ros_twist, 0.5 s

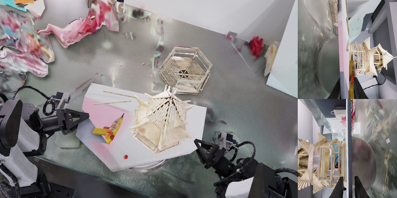R 297 -189 107, 47 88 -5, -1 -5 -100, 18. L 268 219 111, 55 -84 -3, -2 -5 100, 18. Camera -4 6 859, 49 2 -87, 26 -96 12

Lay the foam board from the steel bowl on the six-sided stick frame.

right_twist: {linear: {x: 0.001, y: 0.000, z: 0.003}, angular: {x: -0.01, y: -0.01, z: -0.01}}
right_gripper: {position: 0.000}
left_twist: {linear: {x: 0.000, y: 0.001, z: 0.003}, angular: {x: 0.00, y: 0.00, z: 0.01}}
left_gripper: {position: 0.000}
